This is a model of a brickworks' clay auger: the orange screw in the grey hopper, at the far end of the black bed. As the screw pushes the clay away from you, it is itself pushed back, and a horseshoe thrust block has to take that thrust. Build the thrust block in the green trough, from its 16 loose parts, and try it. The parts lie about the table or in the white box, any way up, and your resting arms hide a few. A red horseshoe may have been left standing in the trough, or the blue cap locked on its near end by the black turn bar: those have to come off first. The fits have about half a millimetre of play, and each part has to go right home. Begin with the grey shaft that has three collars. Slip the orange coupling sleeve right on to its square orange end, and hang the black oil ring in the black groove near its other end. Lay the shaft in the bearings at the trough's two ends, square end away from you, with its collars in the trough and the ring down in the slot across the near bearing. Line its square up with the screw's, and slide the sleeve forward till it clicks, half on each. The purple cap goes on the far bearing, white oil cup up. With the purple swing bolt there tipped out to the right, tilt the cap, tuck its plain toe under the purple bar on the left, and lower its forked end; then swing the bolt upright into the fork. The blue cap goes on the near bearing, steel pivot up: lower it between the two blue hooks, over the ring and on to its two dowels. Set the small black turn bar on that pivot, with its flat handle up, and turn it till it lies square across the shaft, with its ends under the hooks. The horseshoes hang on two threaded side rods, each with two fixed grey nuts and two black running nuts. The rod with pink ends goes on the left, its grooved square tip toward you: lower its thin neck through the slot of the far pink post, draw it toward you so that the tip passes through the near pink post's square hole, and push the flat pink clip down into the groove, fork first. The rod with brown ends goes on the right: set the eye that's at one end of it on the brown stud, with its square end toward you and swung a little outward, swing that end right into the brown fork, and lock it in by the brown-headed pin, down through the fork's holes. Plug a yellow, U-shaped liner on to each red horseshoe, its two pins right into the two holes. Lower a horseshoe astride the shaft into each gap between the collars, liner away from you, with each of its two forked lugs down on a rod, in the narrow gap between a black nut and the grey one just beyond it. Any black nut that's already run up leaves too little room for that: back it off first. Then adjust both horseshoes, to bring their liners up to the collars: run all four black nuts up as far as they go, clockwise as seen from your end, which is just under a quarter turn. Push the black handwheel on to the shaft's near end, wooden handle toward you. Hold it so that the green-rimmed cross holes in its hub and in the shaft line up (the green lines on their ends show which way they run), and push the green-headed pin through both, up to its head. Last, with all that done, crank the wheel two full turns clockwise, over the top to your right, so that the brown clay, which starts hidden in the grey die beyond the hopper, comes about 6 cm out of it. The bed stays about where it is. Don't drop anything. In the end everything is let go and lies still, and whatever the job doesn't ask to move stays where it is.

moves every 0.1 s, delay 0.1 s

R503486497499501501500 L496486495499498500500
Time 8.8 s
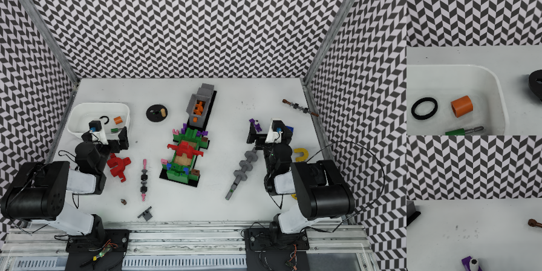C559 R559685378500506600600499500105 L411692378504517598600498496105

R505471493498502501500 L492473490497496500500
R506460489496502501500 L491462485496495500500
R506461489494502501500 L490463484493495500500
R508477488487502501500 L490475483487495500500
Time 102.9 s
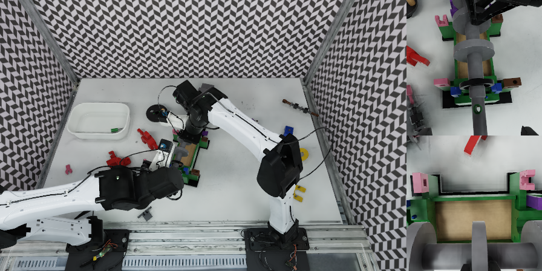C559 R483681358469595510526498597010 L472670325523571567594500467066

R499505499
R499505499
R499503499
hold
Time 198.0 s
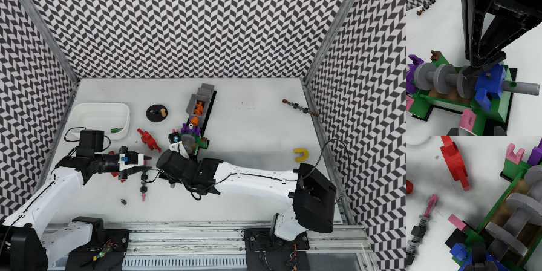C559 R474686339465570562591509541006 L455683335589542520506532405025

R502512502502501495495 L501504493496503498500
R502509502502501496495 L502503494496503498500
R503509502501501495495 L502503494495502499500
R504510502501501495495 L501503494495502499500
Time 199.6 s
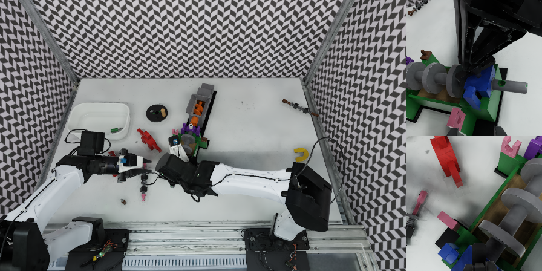C559 R475690339469571563592505540006 L455684333590542515504528404025

R498502500
R498501500
R498500500
R498499500
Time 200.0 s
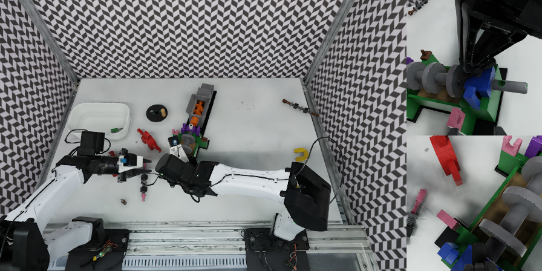C559 R475690339469571563591504540006 L455684333590542516504528404025

R498499500
R498499500
hold
hold
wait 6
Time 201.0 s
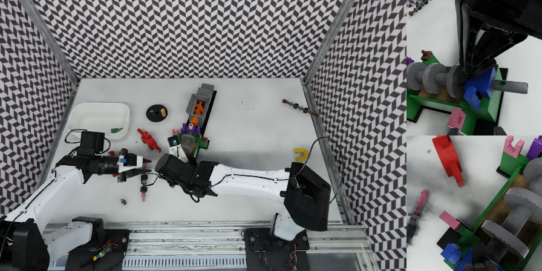C559 R474690339468570563591505540006 L455684333590541516504528404025

hold
R501503500
R501507500
R501508500
R501510500
R501510500
R501508500
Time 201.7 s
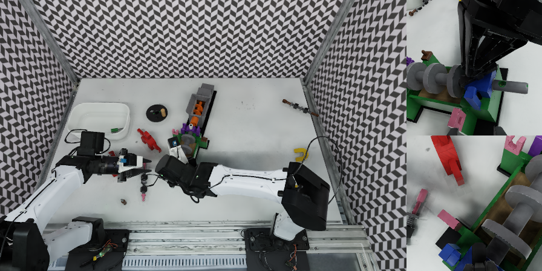C559 R474692339469570564592505540006 L455684333590541516504528404025

R501505500
R500500500
hold
hold
hold
R500503500
R500506500
R500506500
R500506500
R500506500
R500506500
R500506500
R500506500
R500506500
R500506500
R500503500500500500495
R500500500
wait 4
R499498500500492501495
R499495500500484502495
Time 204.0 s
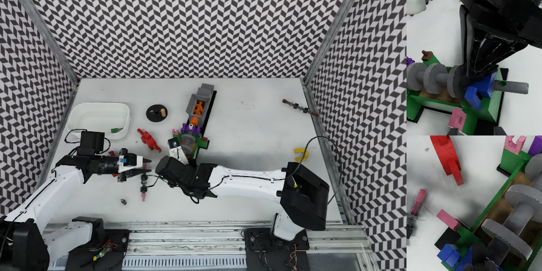C559 R474692339467570564591504542006 L455684333590541516504528404025

R497495498500477502495
R497495498500473501495
R496495496501471500495
R496495496502470500495
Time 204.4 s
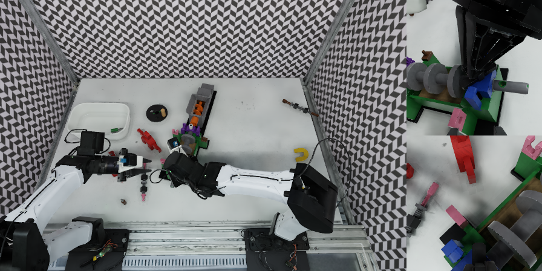C559 R474692339455570556581506558006 L455684333590541516504528404025

R496494496502470500495
R496494495502470500495
R496494495502470500495
R496494495502470500495
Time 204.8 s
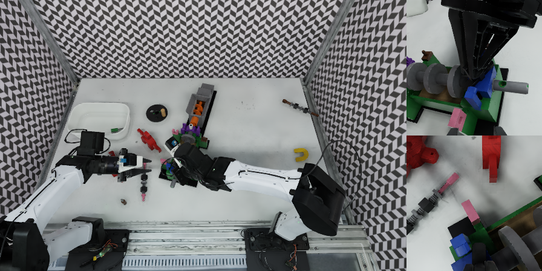C559 R473692338442570542563506577006 L455684333590541516504528404025

R497497495502471500495
R497500495501472499495
R500500500500500500495
R500500500500500500495
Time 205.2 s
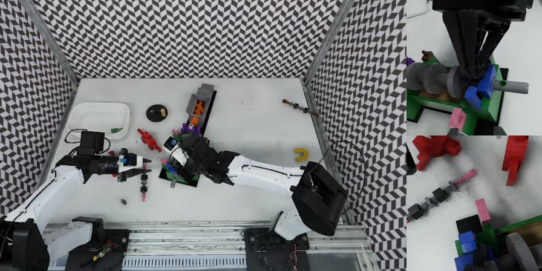C559 R473692338435570530548506587006 L455684333590541516504528404025

R501499500500503500495
R503499501
R503499501
R503499501
R502501500499496500495
R502502499498490499495
R501502498498484499495
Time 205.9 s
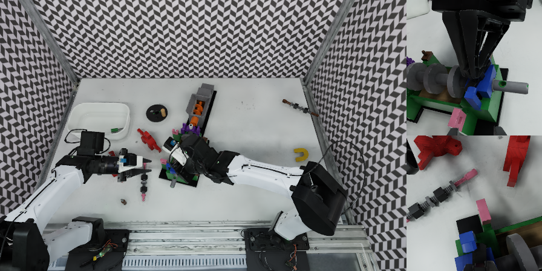C559 R473692338435570530547506588006 L455684333590541516504528404025

R501502498498481499495
R500500500500500500495
R500500500500500500495
R501499500
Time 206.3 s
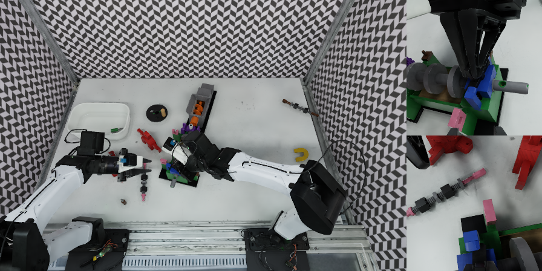C559 R473692338433570526542506591006 L455684333590541516504528404025

R502499501
hold
R501501500499495500495
R501502500499489499495
R500501499500484500495
R500499498500480500495
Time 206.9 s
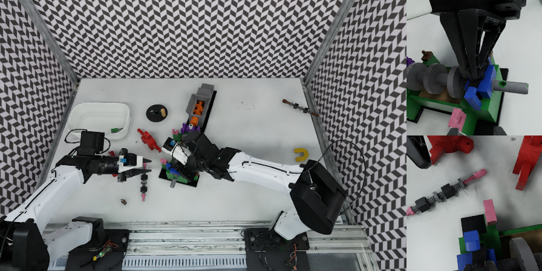C559 R473692338432570521535506593006 L455684333590541516504528404025

R500499498500484500495
R500500500500500500495
R500500500500500500495
hold
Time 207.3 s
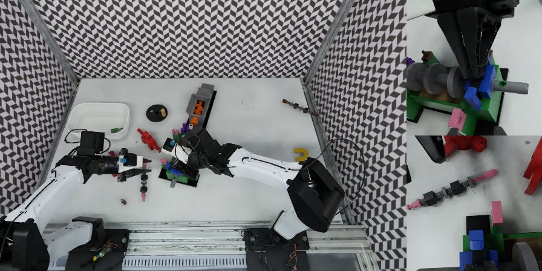C559 R473692337430570517529506595006 L455684333590541516504528404025

hold
R501500501500500500514
R500500500500500500510
R500500500500500500507
hold
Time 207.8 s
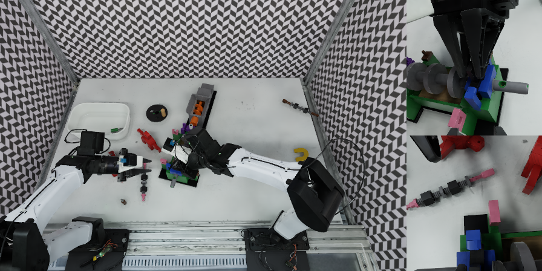C559 R473693338431570518530505595016 L455684333590541516504528404025

hold
hold
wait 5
R500499499500500500484
R500499499500500500484
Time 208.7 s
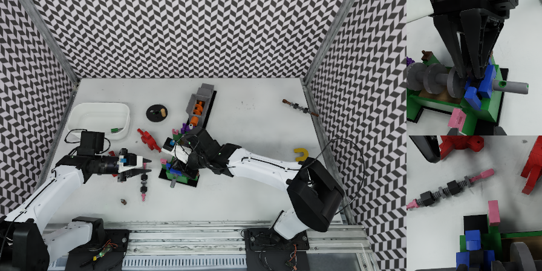C559 R472692337430570517529506595006 L455684333590541516504528404025

R501500501500500500494
R502500502500501500494
R502500501500501500495
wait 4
R501500500500498500495
R501500500500495500494
R501500500499493499495
R501501500499491499495
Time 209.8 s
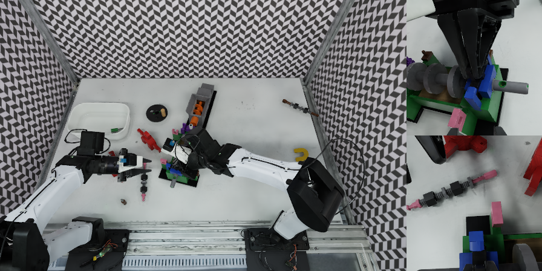C559 R473692337430569516528505596006 L455684333590541516504528404025

R500500499499491499495
R500500499499490499495
R500500500499493499495
R500500500499494499495
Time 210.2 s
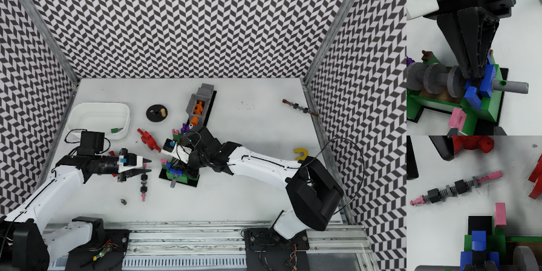C559 R473692337429569512521505598006 L455684333590541516504528404025

R500500500499496499495
R500500500498497499495
R500500500498498499495
R500500501499499500495
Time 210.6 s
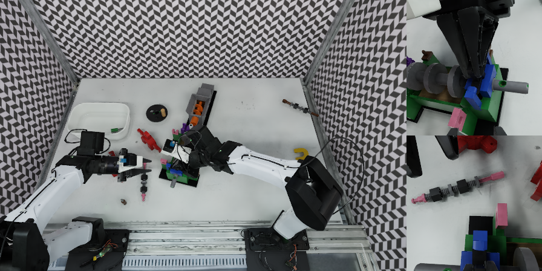C559 R473692337429569511519505598006 L455684333590541516504528404025

R501500501500501500495
hold
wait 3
R501500501501501500514
R501500501501501500512
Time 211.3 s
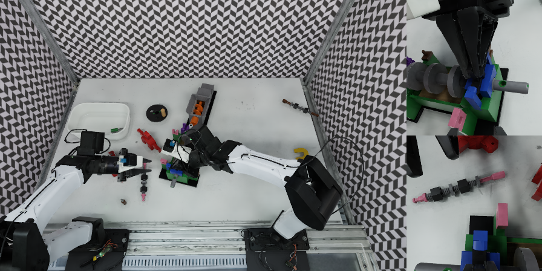C559 R473692337429569510519505598008 L455684333590541516504528404025

R501500501501501500509
hold
R499500498
R499499498
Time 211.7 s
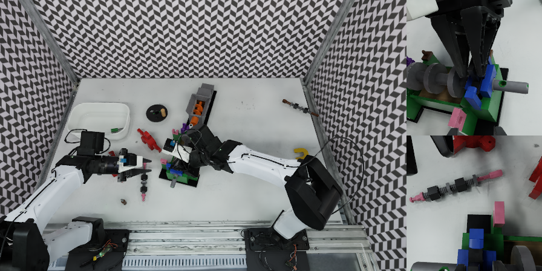C559 R473693338429570511520504598018 L455684333590541516504528404025

R499499498
hold
hold
hold
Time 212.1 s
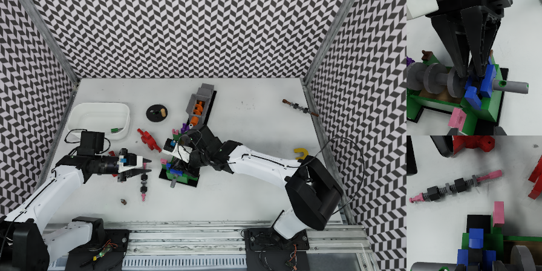C559 R473693338429569512520504598018 L455684333590541516504528404025

R503489500501500501500 L499500502498494503517
R506479499502499502500 L498500503495487505517
R508475498 L496501503491481507509
R507474497 L495507502487478507500
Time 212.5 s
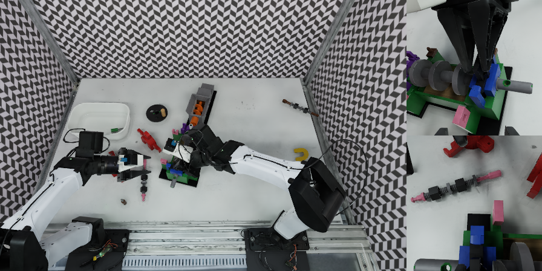C559 R475689337428569513521503598018 L455682334586545524512528405042

R507477498 L493515502481476507500
R506477498 L492519502479475507500
R513475504500500502500 L491516503479474507500
R520473510501502502500 L491512503480474507500
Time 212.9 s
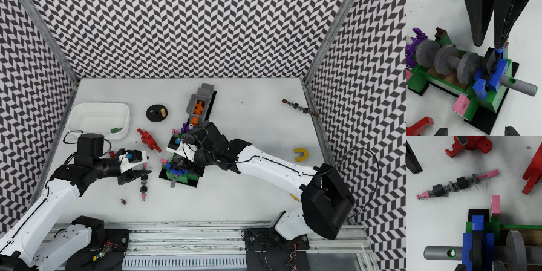C559 R478685337429569514522503597018 L454683334578554532528517405042

R526473514501504501500 L490512503480473507500
R527474514500504501500 L490510504481473507500
R527477512500504501500 L489509506482473508500
R528479511500504501500 L489510506482473508500
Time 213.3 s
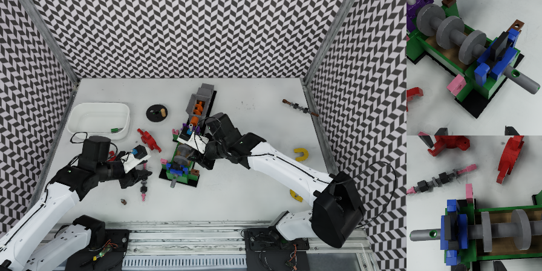C559 R490680344432570523533502594018 L453686333564567537549501413042

R528482510500504500500 L489511506482473508500
R528482510500505501500 L489514505481473509500
R529485509500505501500 L489512504482473509500
R530487508499505501500 L488510504484473509500
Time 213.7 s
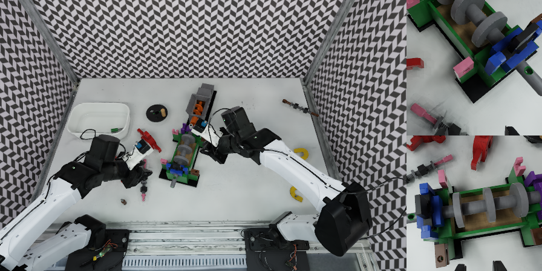C559 R500677348436571529542502591018 L451689333552577537565492424042

R531491506499506500500 L488508503485473509500
R531495504498506499500 L488508503485473509500
R531496502498506499500 L488509503484473509500
R533497502498506499500 L488509502484473509500
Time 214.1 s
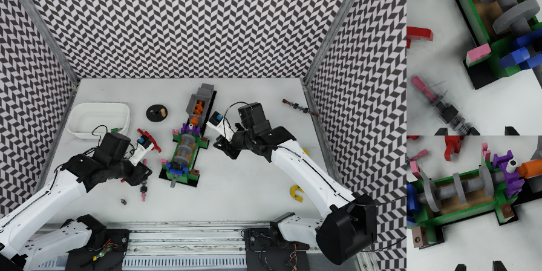C559 R513675352442572537554501584018 L450691334536587534583488445042

R533499500498507499500 L488510501485474510500
R533500498498507500500 L488510499485474510500
R533500495497507500500 L488510498485475510500
R533499494497508500500 L488510498485475510500
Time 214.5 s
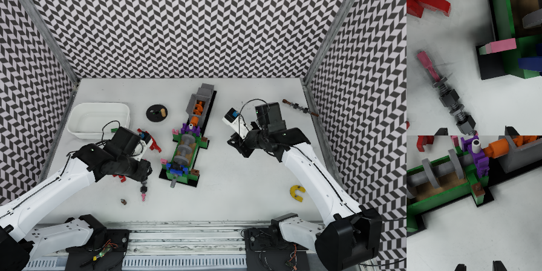C559 R526675354449574544565500576018 L448693334522594526593487467042

R532498492497508500500 L488511498485475510500
R531499490497507500500 L488511497485475511500
R519499491497504500500 L489509496489482509500
R516500490497503501500 L490509496490483509500
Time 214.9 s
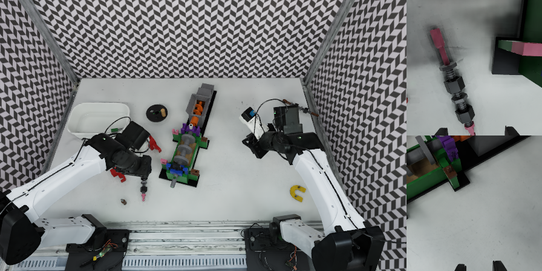C559 R537674353456575549574499568018 L447695334512598516599490487042

R514500489497502501500 L490509496491485508500
R516499490498503501500 L491509497490485508500
R510498492 L492508497493489507500
R506499493498500502500 L491508496493491506500
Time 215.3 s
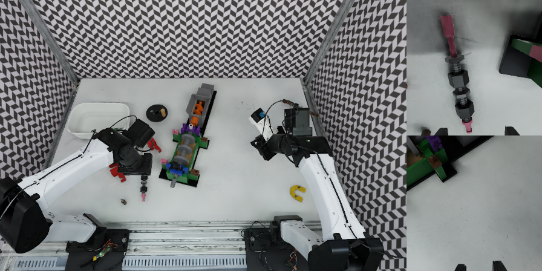C559 R543674351460576552578499563018 L446697333507599510600493499042

R505501494498500502500 L491509495494493506500
R505500494498501502500 L492511496494493505500
R504499494498501502500 L493511496494494505500
R504499495 L493511496494494504500
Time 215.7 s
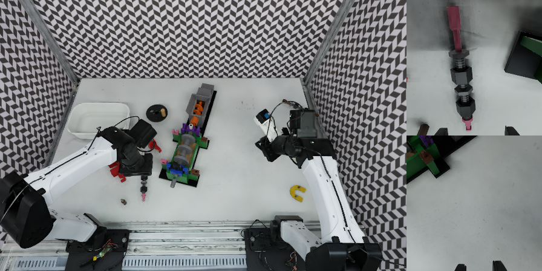C559 R546674351462576552580499560018 L446699333504600506600496504042

R505499496498501502500 L493511495494495504500
R505499496498501501500 L492511495494495504500
R501498496 L493510495494496504500
R500498497 L493509494495496504500
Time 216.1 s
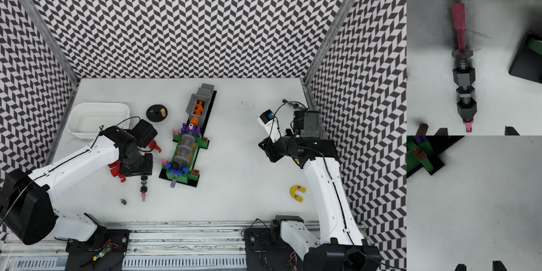C559 R548674350464577552582500557018 L445700333503600504600497506042

R499498498 L494507494496497504500
R498497499 L494506495496498503500
R497497499 L494506494496498503500
R497497499 L494506495496498503500
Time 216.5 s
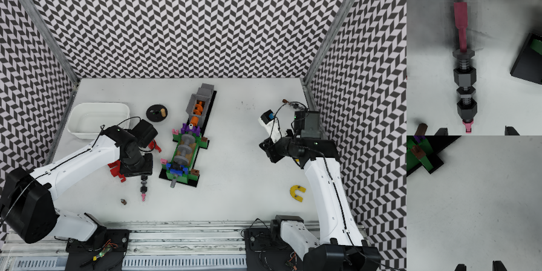C559 R549675350464577552582500557018 L445700333503600504600497507042

R497497500 L494506495497499503500
R497496500 L494505496497499503500
R498496501 L496503496
R499496502 L497502497
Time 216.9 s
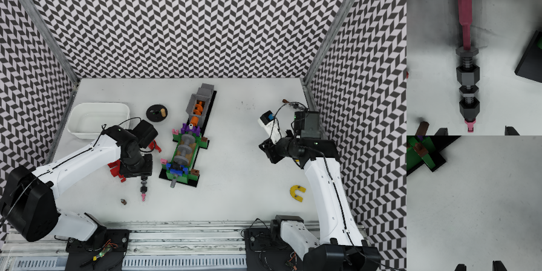C559 R548675349463578551581501558018 L444701332501600501600499509042

R499497502 L498502498
hold
hold
hold
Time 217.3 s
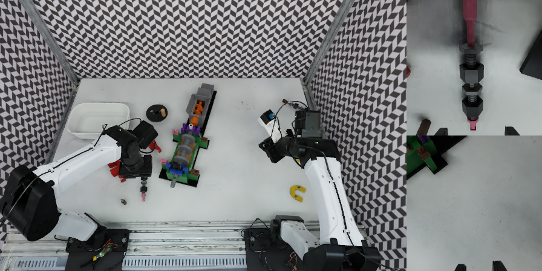C559 R548674349462577551581501559018 L444702331500600500600500509042

hold
L499513500
L499524499
L499524501
L503522505503500499500
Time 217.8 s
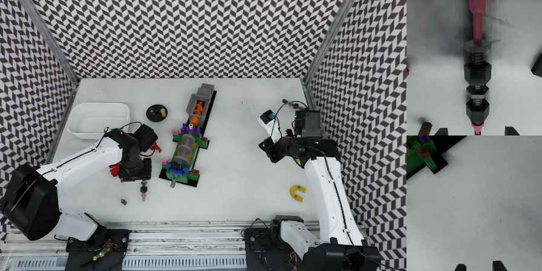C559 R548674349462577551581501559018 L442708329498600496600502509042

L505518509505500498500
L504518508504501498500
L504513508504501498500
L504510508504501498500
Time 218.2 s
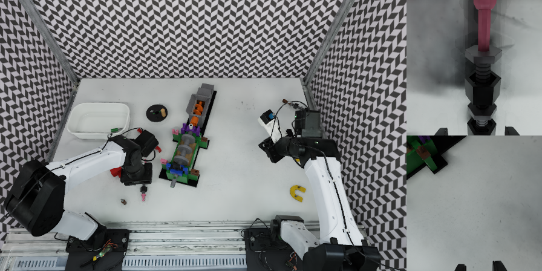C559 R548674349462577551581501559018 L442714329498600497600502510042

L504509508504501498500
L503509507503501499500
L503509506
L503508506503501499500
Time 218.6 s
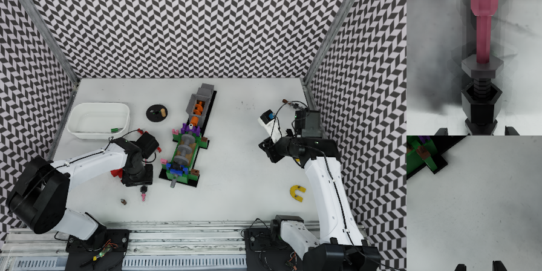C559 R548674349462577551581501559018 L442717329499600497600501510042

L503508506503501499500
L503508506
L503505507
L502502506
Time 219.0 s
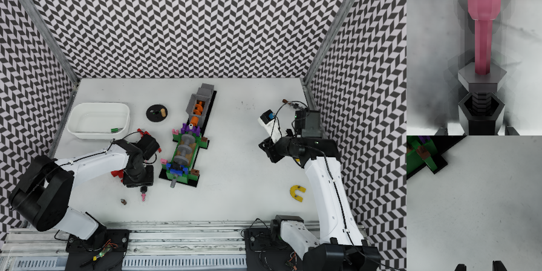C559 R548674349462577551581501559018 L442719329499600498600501510042

L502500506
L502500505
L502500505
L502500504
